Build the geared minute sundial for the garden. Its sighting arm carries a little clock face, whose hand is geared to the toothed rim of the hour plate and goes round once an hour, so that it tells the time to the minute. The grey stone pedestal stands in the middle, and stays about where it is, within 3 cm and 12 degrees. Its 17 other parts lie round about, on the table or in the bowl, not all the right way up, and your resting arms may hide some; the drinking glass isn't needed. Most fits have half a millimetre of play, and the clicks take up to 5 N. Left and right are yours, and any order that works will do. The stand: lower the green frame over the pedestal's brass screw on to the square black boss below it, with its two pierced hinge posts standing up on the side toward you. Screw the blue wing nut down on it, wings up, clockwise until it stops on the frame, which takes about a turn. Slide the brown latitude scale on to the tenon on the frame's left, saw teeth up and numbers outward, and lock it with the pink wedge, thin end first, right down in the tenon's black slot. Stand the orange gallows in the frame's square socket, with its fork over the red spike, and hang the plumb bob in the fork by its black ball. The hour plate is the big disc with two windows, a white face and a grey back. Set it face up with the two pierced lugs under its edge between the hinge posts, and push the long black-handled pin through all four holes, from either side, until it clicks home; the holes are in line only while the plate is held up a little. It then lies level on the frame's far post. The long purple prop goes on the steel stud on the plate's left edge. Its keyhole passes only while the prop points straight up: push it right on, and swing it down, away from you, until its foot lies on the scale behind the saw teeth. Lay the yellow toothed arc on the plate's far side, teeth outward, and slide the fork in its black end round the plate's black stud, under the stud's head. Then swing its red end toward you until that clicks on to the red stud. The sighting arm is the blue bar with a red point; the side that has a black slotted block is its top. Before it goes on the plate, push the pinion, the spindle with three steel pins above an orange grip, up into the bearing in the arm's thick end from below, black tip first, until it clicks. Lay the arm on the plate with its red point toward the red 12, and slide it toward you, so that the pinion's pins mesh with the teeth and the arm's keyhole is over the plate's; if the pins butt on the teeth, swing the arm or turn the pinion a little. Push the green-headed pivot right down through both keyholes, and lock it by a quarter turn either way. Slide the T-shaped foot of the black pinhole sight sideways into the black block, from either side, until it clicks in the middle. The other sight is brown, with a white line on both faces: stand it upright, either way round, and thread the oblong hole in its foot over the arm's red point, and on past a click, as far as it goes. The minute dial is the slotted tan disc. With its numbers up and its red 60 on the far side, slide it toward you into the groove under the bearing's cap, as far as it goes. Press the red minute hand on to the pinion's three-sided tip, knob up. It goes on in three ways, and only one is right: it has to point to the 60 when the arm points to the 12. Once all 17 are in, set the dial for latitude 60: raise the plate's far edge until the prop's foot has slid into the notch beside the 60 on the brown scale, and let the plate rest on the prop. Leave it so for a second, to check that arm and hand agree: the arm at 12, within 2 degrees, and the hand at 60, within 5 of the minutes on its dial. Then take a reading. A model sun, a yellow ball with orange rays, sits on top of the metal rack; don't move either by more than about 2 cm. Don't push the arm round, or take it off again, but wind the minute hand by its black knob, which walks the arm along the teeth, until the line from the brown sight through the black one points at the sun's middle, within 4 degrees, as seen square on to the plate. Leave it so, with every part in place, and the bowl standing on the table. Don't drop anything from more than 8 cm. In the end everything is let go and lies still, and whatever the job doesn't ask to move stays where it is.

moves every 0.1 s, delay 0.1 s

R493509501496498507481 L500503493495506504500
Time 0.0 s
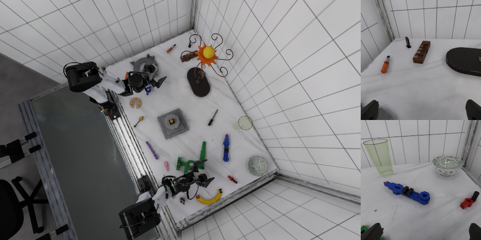C580 R543721220591520536536504407099 L470722367572525565565509425099

R487518502492496514481 L499506485490511508500
R480519501488494520490 L499499477486517510500
R475518502486493523500 L499494474483520510500
R474516501485493524500 L500490471483522511500
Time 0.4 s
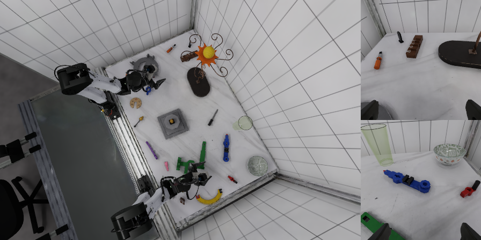C580 R539723220587535536537502407080 L469720362577535554556506417099

R472519500485493525500 L500488468482525512500
R470521497484493526500 L497487465482526513500
R468520496484493526500 L495484464481527512500
R468515497484493525500 L495483463482527512500
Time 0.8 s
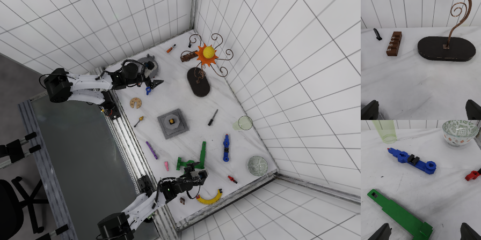C580 R532726219573560534543499410080 L470711354583548527534494406099

R468511497485493524500 L494482462482526511500
R468512496484493525500 L493485463482525511500
R468513495484493526500 L492485465482525511500
R468513495484493526500 L492483466482524510500
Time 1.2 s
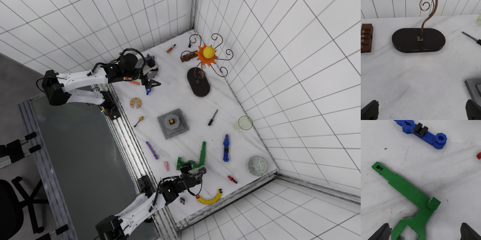C580 R525727219558576529548497412080 L469705348582557504517482403099

R467513495484492526500 L492482467482524509500
R467512495485492525500 L491480466482524509500
R469509495486493524500 L490478466482523508500
R474509498488493522500 L490477468483522507500
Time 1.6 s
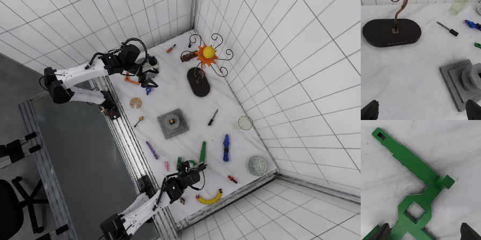C580 R519730219537591520554497416080 L469699341575562479499468405099

R479509500489494519500 L490479470485520506500
R483508501492494515500 L490482475487517505500
R489506501495496509500 L493484480489514504500
R494504500498497505500 L495485484492511502500
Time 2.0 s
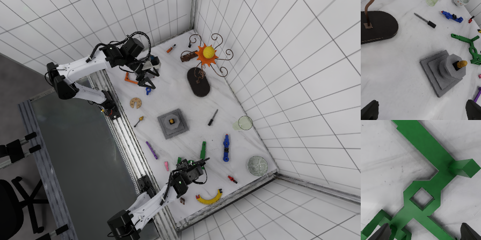C580 R514734219522597513557498418080 L468694335567563460487458410099

R498502501 L498486487494509501500
R500503502500498501500 L499486489495508500500
R502504502 L501485490495508500500
R503503502501499500500 L501486491495507499500
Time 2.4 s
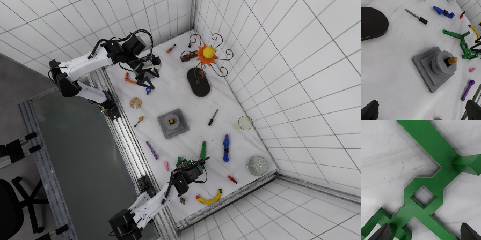C580 R514734219521597513558498418080 L468691334563563455483455412099

R503504501 L500489491496506499500
R502504500 L498491492496505499500
R501504499 L499492492497504499500
R499503498 L500492493497503499500
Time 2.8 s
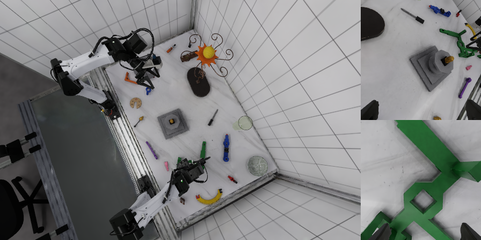C580 R516735220522597514558498418080 L468691334561563453481454413099

R498503499 L500492494497503498500
R497503499 L500492494497503498500
R498503499 L500492494497503498500
R497503499 L500492494497503498500
R497503499 L500492494497503498500
R497503499 L500493495497502499500
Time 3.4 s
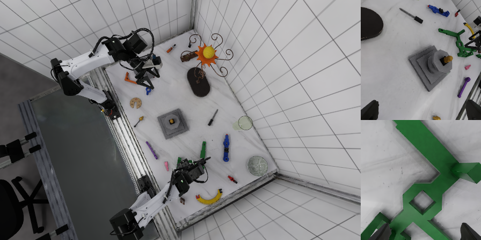C580 R516735220522597514558498419080 L468690333561563452480454414099

R497503499 L500494496498502499500
R497503499 L501495496
R498503499 L501495496
R498503499 L501495496
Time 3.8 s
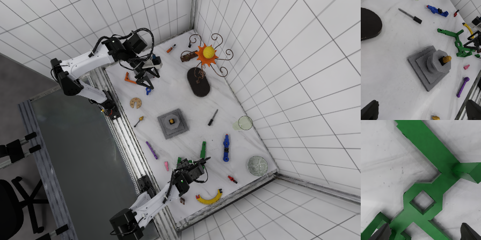C580 R516735220522597514559499419080 L468690333561563452480453414099

R499502499 L501495496
L501495496
L501496497
L500497497
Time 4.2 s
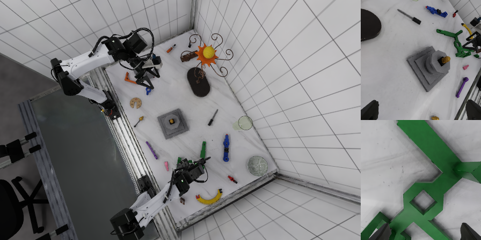C580 R515736220521597514559499419080 L469689332561562451479453415099

L500499498
hold
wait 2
R504505502501500499500
R509510504502499497500
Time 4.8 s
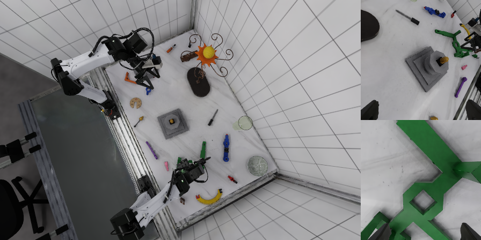C580 R516736220521597514559499419080 L469689332561561450478452415099

R509515505502499497500
R509514505502500497500
R509511506502500497500
R508505506502500497500
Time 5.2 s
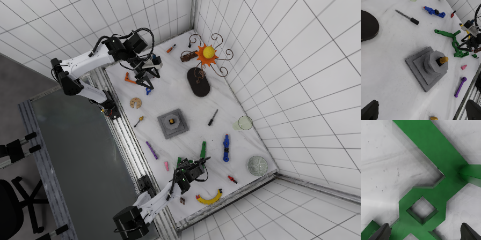C580 R517741220521597514559499419080 L469689332561561450478452415099

R506505505
R504505504
R503507503501500500500
R502506503
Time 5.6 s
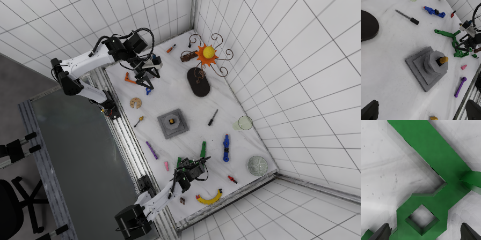C580 R517744221522597515559499419080 L469689332561561450478452415099

R502506502
R501505501500500500500
R501504501
R501502501
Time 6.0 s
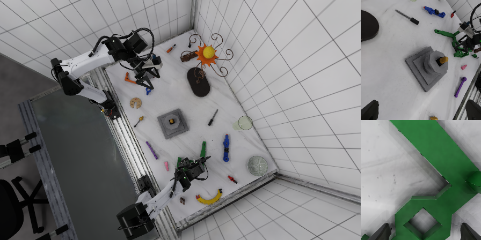C580 R517746221520597514559500419080 L469689332561561450478452415099

R502500502
R502499502
R502499502
R502499502
R502499502
R501499501
hold
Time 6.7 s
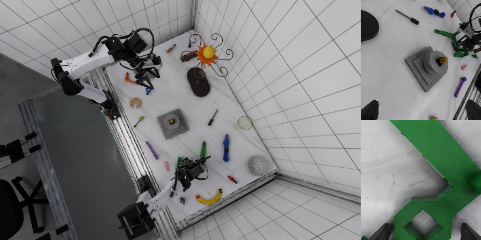C580 R517746221520597514559500419080 L469689332561561450478452415099

hold
R501499501500500500460
R500499501500500500460
R501499500500500499460
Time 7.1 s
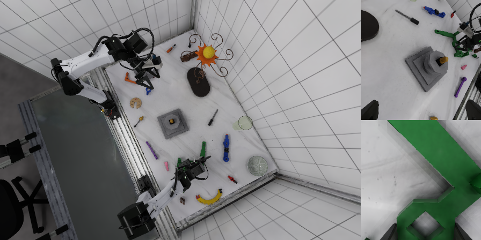C580 R517746221520597516559501419060 L469689332561561450478452415099

R501499499499500499460
R501499499499500499460
R501499499499500499460
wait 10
R497484497499500501490
R492469495498501503490
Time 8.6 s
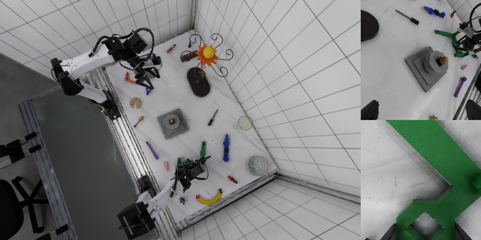C580 R517746221520597515559500419060 L469689332561561450478452415099

R489453503498499503490
R488442514499498501490
R484445531501494502490
R478453540501492505490
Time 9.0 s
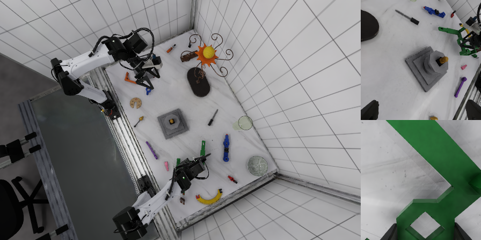C580 R516731225522597512563495423060 L469689332561561450478452415099

R473460546501491506490
R471464550502491507490
R473471545501492507490
R476476539501494507490
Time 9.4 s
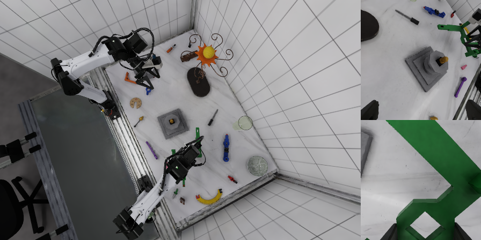C580 R509718242519597516574496433060 L469689332561561450478452415099

R478479535501494506490
R484486522501497506490
R484486524501497505490
R483485528501496505490
